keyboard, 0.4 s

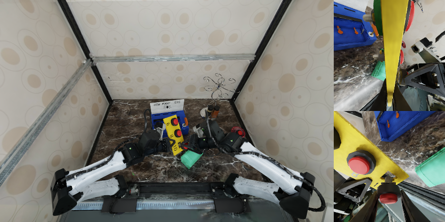R 96 648 308, -70 69 20, 68 72 -12, 44. L 25 640 327, 73 50 47, 67 -68 -31, 8. Camera 883, -1 76 65, 100 1 0

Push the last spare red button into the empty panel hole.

R> a2 f3 w2 q1 x13 L> x8
